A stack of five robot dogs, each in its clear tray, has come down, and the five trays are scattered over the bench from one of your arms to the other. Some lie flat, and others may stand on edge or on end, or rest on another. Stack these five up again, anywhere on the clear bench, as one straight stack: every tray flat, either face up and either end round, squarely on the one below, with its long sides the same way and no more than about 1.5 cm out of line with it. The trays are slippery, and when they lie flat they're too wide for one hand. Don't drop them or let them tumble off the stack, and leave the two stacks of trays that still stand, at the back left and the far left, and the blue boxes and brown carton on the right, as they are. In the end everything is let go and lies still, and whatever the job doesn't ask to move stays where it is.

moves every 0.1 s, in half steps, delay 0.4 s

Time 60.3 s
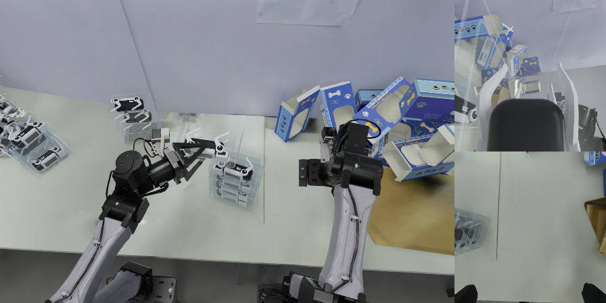C556 R560670345498589546600504496091 L485652351584502554509401491058

L521498491507504490490
L517494491509502491490
L512484493511500491490
L506486496512500493490
L500486500512498493490
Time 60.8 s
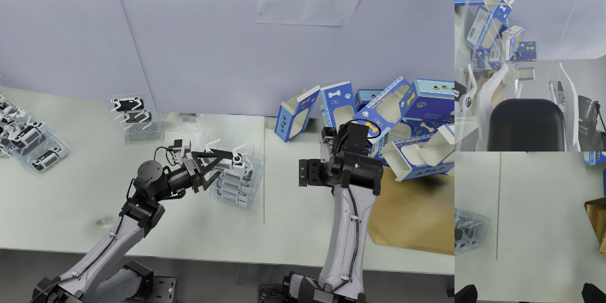C556 R560670345498589546600504496091 L496661348589500546501400499058

L500488502512496493490
L500490502512498495490
L500488500512498495490
L500486500512498495490
L500488500512498495490
